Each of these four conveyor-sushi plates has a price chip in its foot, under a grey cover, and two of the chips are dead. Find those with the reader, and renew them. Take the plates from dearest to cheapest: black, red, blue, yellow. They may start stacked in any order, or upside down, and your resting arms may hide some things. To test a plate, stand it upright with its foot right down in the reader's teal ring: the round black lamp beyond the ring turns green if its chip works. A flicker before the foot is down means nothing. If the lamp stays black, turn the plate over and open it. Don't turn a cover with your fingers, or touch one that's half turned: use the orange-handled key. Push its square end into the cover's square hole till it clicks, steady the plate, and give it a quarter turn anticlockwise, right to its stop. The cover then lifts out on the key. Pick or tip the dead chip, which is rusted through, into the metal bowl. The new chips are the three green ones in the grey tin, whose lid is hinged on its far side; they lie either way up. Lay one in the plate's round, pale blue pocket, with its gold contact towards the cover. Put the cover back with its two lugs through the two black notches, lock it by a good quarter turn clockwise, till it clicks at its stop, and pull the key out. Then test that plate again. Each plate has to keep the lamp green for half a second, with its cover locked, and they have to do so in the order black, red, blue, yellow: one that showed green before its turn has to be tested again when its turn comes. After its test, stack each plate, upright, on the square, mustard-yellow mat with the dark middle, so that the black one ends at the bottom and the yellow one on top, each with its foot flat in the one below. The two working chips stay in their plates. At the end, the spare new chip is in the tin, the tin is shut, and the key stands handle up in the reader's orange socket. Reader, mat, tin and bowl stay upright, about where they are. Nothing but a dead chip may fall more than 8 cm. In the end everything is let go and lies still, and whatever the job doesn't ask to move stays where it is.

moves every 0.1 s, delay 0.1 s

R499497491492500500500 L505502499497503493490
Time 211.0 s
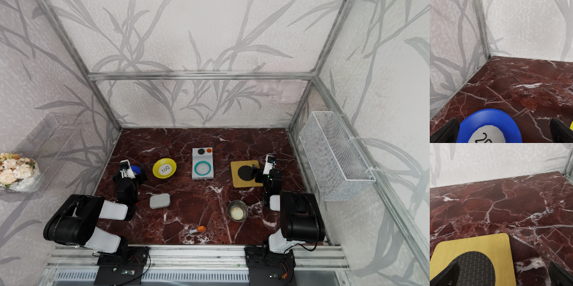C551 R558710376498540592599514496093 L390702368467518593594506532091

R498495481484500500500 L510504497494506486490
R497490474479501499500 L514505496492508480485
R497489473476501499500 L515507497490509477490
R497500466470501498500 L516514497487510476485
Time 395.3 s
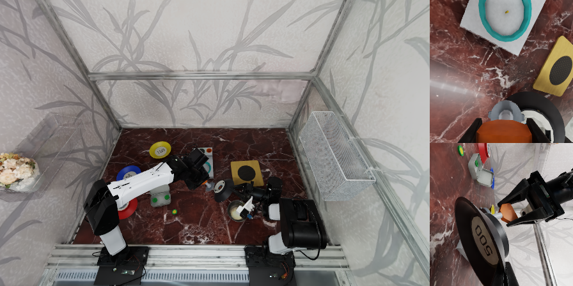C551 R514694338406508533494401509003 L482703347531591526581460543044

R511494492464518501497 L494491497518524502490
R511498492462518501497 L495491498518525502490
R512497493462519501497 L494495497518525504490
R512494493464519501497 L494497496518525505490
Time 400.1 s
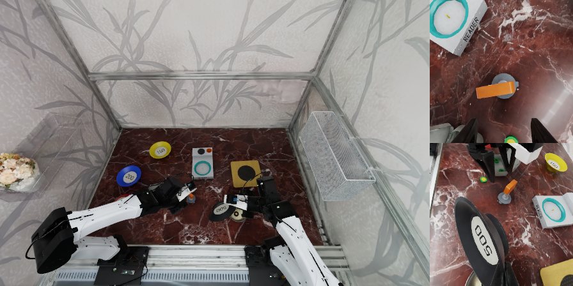C551 R510692321425559529513470594003 L459713332531588536551516416053

R478488526530489508497 L481505490493520518495
R481490526532488508497 L481505489492521517487
R483491525533486508497 L482504488492521517489
R488491522535486508497 L482504487492522517494
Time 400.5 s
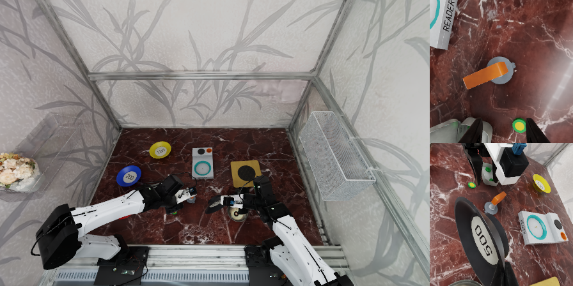C551 R505695327420549534507450587003 L454715330522594526530519407038

R492490520536485507497 L481503487491522516500
R497488519538485507497 L480503488490522515500
R498489517538485506497 L481502488489522514500
R501492514538485505497 L482502487488522513500
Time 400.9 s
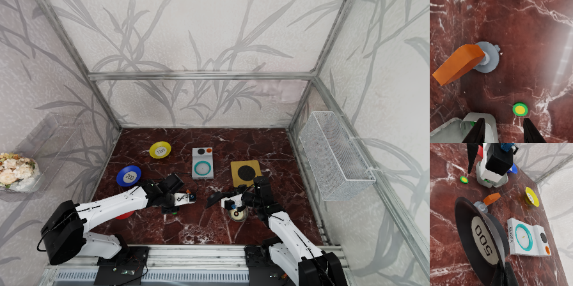C551 R505699333414536536500429570003 L450717327511598515504515401038

R502492512539484505497 L483502486487522513500
R505493512539484504497 L482502486486522512500
R507495510540484504497 L482502485486522512500
R508495508539485504497 L485500487489516509500
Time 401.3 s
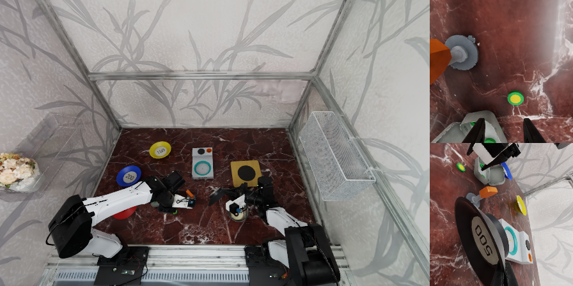C551 R508702337410526535496415552003 L447719326504600506484507401038

R507495505536486503497 L489498489491510506500
R506492503533487503497 L492496492494505503500
R503489500526489502497 L494495494495502502500
R503491500522491502497 L495496494495500502500
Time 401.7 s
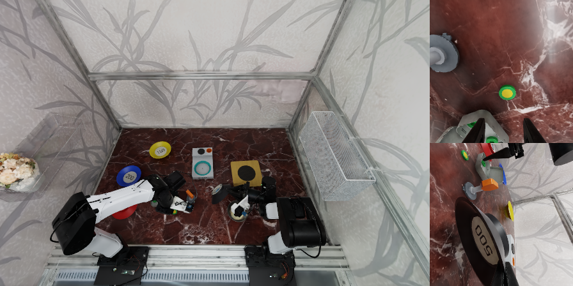C551 R510705339406516532494405531003 L445719325500600503475503403038

R503493500520492502497 L495496494495499502500
R504497503518493501497 L496497495496499502500
R505497503517493501497 L496498496497499501500
R505496504518493501497 L497500497
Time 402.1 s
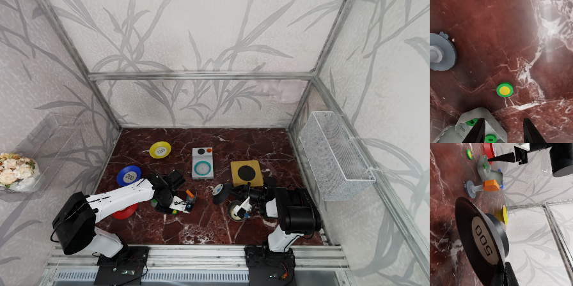C551 R511705340405512528494402519003 L445718324499600500475499403038

R504497503515494501497 L499500498
R502497501511496501497
R501495500509497501497
R501495500507497501497
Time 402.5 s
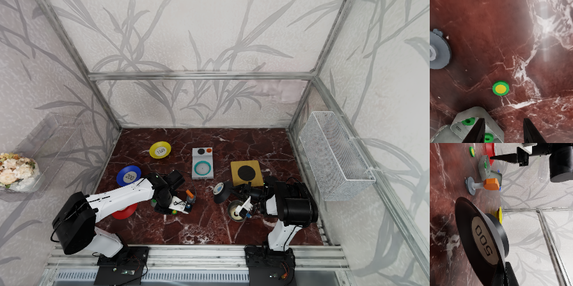C551 R512705341404509526494401509003 L444718323499600498475498403038

R501496500505498500497
R502497500504498500497
R501498500503499500497
hold
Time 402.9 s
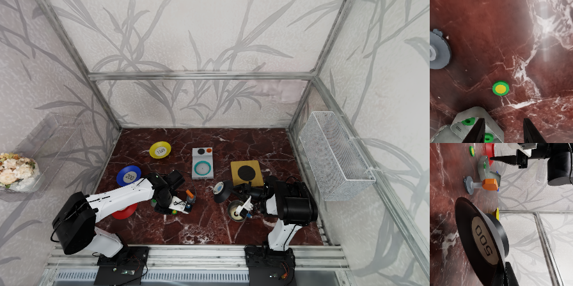C551 R512705341403508525494400506003 L444718323499600498475498403038

hold
hold
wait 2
L502506502
L505512502
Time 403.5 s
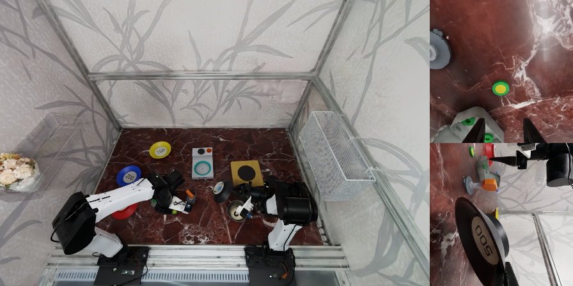C551 R512705340403507525494400506003 L445718323499600499476499403038

L506518502
L506523501
L503518499
L502511499
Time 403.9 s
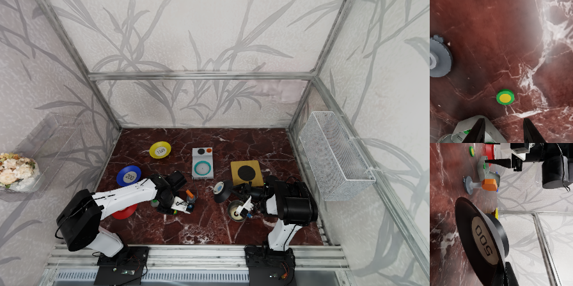C551 R512705341403507525494400505003 L446723324499600499476499403038

L500510499
L499513498
L498516497
L498517497
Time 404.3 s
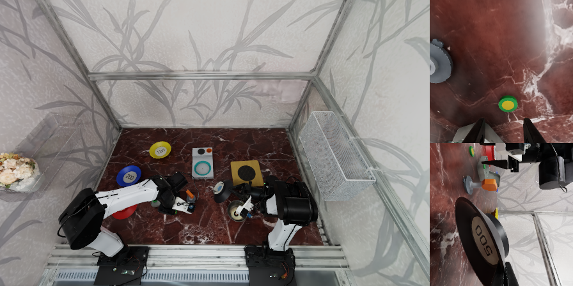C551 R512705341403507525494400505003 L447725325500600500476500403038

L498515497
L499514498
L499511498
L499509498
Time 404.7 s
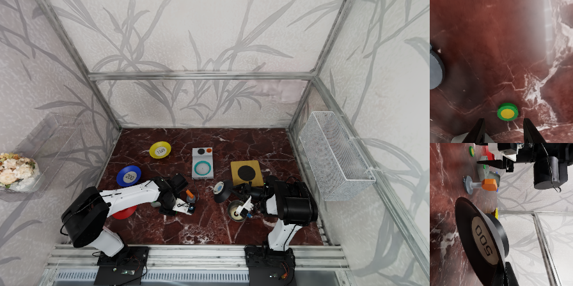C551 R512705341403507525494400505003 L447728325500600500476500403038

L498509497
L497511496
L497513496
L497513496
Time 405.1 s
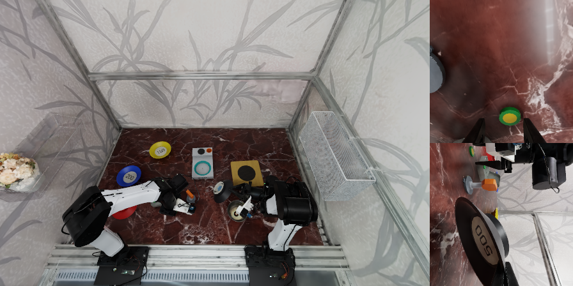C551 R512705341403507525494400505003 L447729325500600500476500403038

L497510496
L497508496
L497506496
L497506496
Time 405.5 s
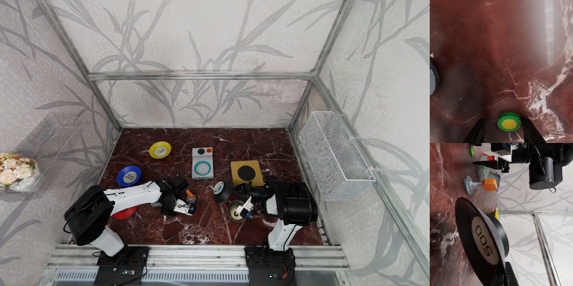C551 R512705341403507525494400505003 L447730325500600500476500403038

L497506496
L497506496
L497505497498500502495
L498503498499500501495
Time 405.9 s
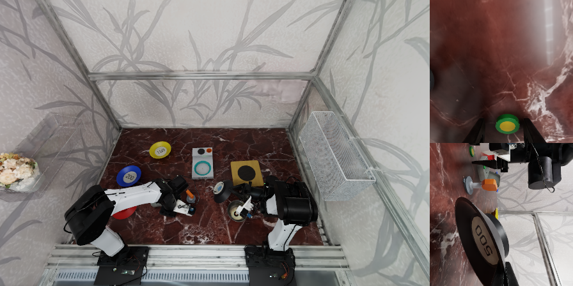C551 R512705340403507525494400505003 L446731324500600499476499403036

L499502499500500501492
L499502500500500501492
L499502500500500501492
L499501501500500501492
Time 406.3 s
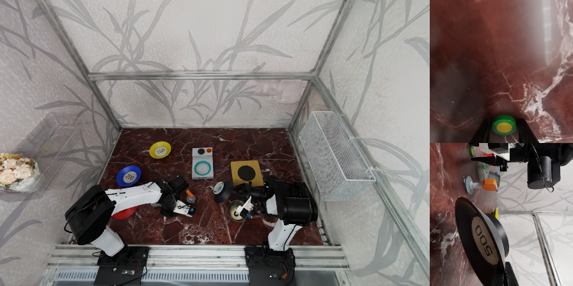C551 R512705340403507525494400505003 L446731324499600498476498403025

L499501501500500501492
L499501501500500501492
L499502501500500501495
L499501501500500501495
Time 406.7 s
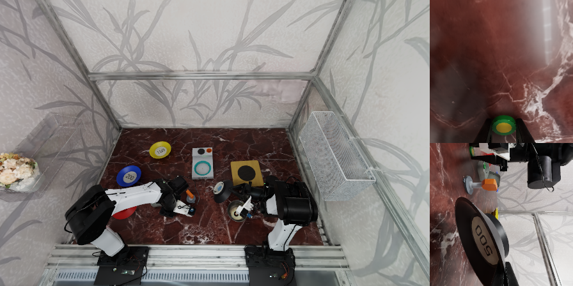C551 R512705340403507525494400505003 L446731324499600498476498403023

L499501501500500501506
L499501501
L499497501
L499492501
L499486501
L499479501
L500469502
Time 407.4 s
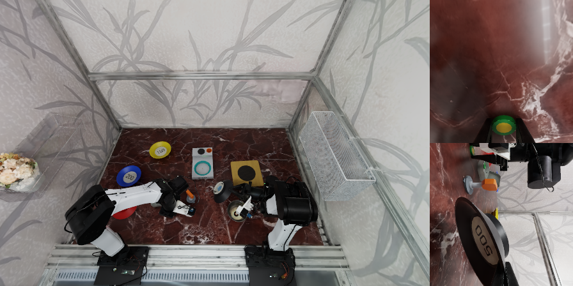C551 R512705341403507525494400505003 L446730323498600497476497403023

L500462502
L500467502
L498476500
L497486499
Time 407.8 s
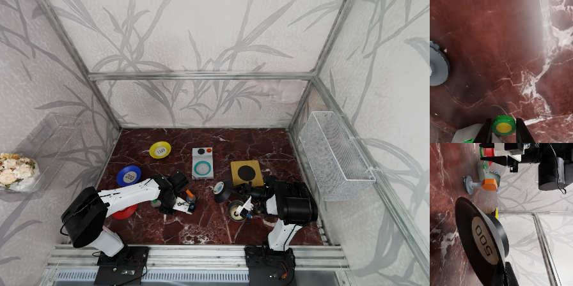C551 R512705341403507525494400505003 L447723324499600498476498403023

L497489499
L499489501
L500489502
L501490502
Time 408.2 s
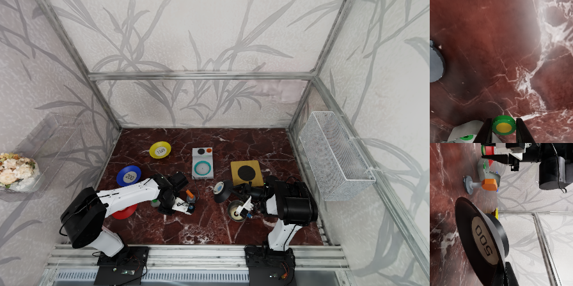C551 R512705341403507525494400505003 L446722323498600497476496403023

L501492503
L500496501
hold
hold
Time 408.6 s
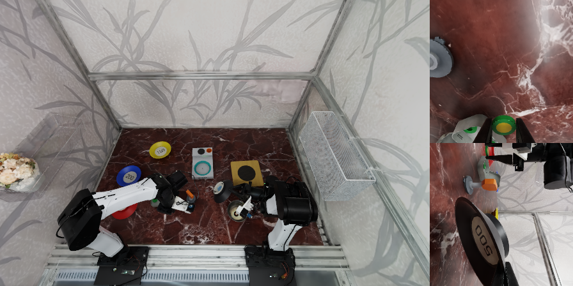C551 R512705341403507525494400505003 L446721324498600498476498403023

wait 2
L510491505498499492500
L519483509496498485500
L529474513495497478500
L533470513493497474500
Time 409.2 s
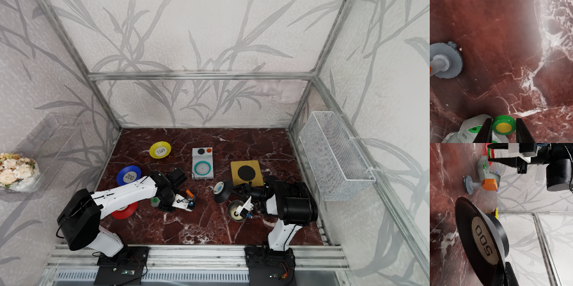C551 R512705341403507525494400505003 L450717327508600497478499402023

L535471510491498472500
L536473508490499471500
L539476509490500471500
L544478512491501471500
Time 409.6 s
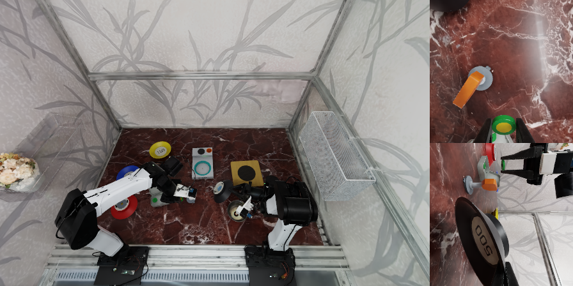C551 R512705341403507525494400505003 L460707331535593491482497402023

L538485510493502477500
L540491514493503477500
L543493516493503476500
L537495516494502479500
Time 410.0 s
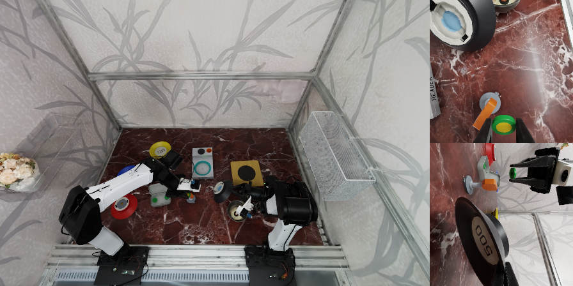C551 R512705341403507525494400505003 L469704334550585485480495402023

L540495518495502477500
L543495519495502475500
L539496519496502477500
L537497519496503477500
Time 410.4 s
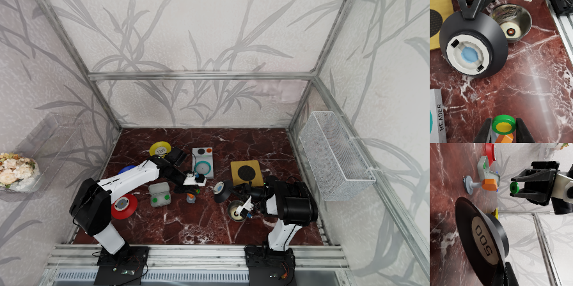C551 R512705341403507525494400505003 L479704338564574481478494403023

L534496518497503478500
L533496518497503478500
L527497514498503481500
L523497512498503484500
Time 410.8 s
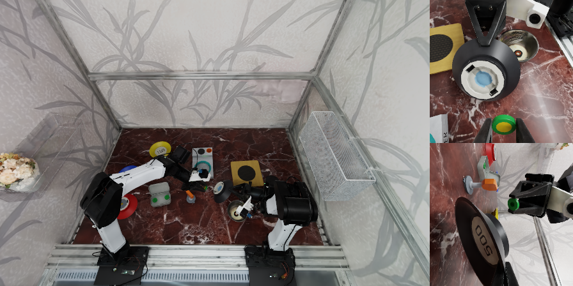C551 R512705341403507525494400505003 L488704342576561477475494403023

L520496512499503486500
L518497511499503487500
L516499509498503488500
L514500508498502489500
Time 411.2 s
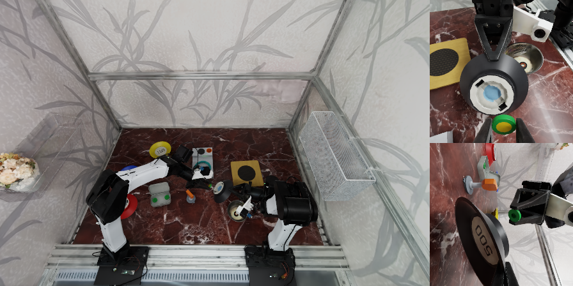C551 R512705341403507525494400505003 L492703344580555476474496404023

L514501508498502490500
L514500508499502490500
L512501507499502491500
L509500505499502493500
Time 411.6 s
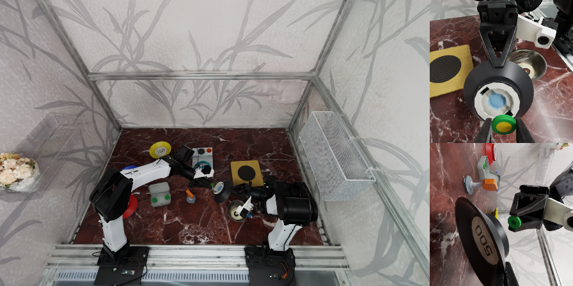C551 R512705341403507525494400505003 L495703346583550475473496404023

L507500504499502494500
L506501503499502495500
L505502503499502495500
L505503502499502496500
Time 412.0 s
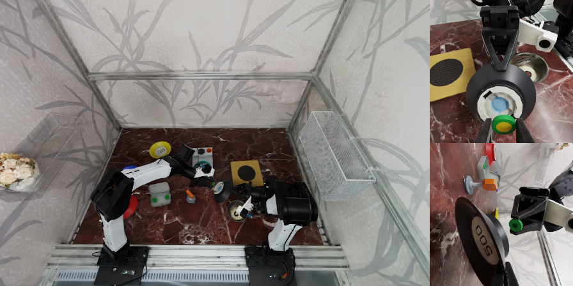C551 R512705341403507525494400505003 L495703346583549475473497404023

L503503502499502497500
L502500502
L501498502
hold
